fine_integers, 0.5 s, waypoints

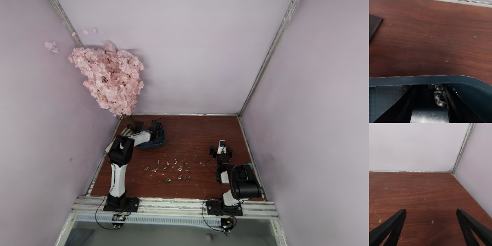R 363 -318 111, 97 -13 -22, -12 -99 7, 93. L 517 178 18, 60 9 -80, 17 -99 1, 54. Camera -101 -86 930, 63 3 -77, 3 -100 -1
36271,-31801,11075,23587,-719,18679,9268,51728,17811,1758,-29260,-2515,-9828,5395

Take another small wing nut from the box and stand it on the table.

36269,-31779,11078,23576,-716,18690,9262,48771,20065,2254,-29319,-2490,-9731,5490
